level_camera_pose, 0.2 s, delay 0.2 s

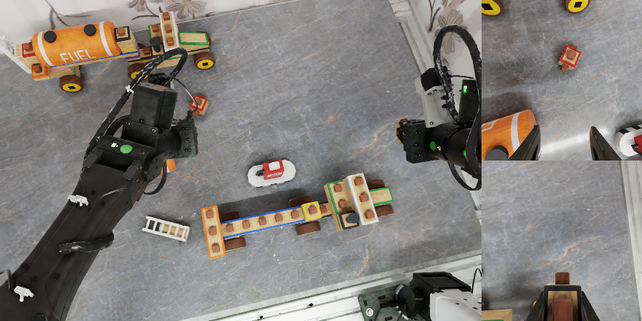R 318 603 222, -8 87 49, 99 0 16, 31. L -119 648 235, 14 87 48, 98 -18 3, 51. Camera 759, 0 96 27, 100 0 0
R579651306492587549599500516031 L470662309514587548598482503051

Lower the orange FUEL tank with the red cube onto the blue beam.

R579651306492587549599500516000 L473668326523574563596494472052
